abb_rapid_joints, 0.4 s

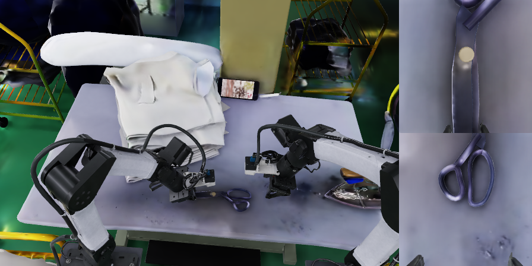R joints 34 91 63 -49 -18 -56, 235 -117 98, 0 37 -93, 100 3 1, 65. L joints -36 93 41 -16 18 43, 233 106 23, 13 -47 -88, -99 -14 -6, 20. Camera -297 34 948, 65 6 -76, 8 -100 -1
T_ROB_R: MoveAbsJ [34.0,91.4,62.7,-49.2,-17.9,-55.5], vmax, fine, tool0;
T_ROB_R: g_MoveTo 65.5;
T_ROB_L: MoveAbsJ [-36.4,92.8,41.4,-15.8,18.0,42.8], vmax, fine, tool0;
T_ROB_L: g_MoveTo 20.2;

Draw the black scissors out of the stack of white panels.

T_ROB_R: MoveAbsJ [34.8,92.7,62.8,-49.9,-17.8,-55.6], vmax, fine, tool0;
T_ROB_R: g_MoveTo 66.2;
T_ROB_L: MoveAbsJ [-36.5,95.1,41.1,-15.8,25.0,46.1], vmax, fine, tool0;
T_ROB_L: g_MoveTo 0.0;
